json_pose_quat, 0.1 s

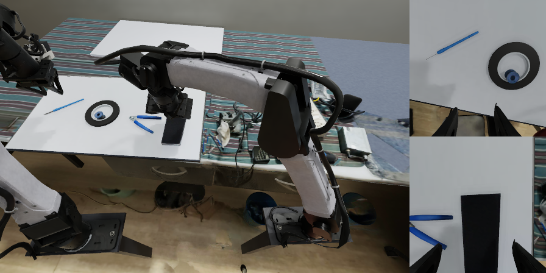R 326 75 136, 44 -1 -90, -14 -99 -6, 83. L 367 433 188, 21 2 -98, 8 -100 0, 40. Camera -82 -1 561, 59 -5 -81, -4 -100 3
{"right": {"position": [0.326, 0.075, 0.136], "rotation": [0.013, -0.971, 0.075, -0.228], "gripper": 0.083}, "left": {"position": [0.367, 0.433, 0.188], "rotation": [0.006, -0.993, -0.041, -0.108], "gripper": 0.040}}

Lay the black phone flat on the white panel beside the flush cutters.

{"right": {"position": [0.306, 0.066, 0.201], "rotation": [0.034, -0.967, 0.080, -0.239], "gripper": 0.084}}
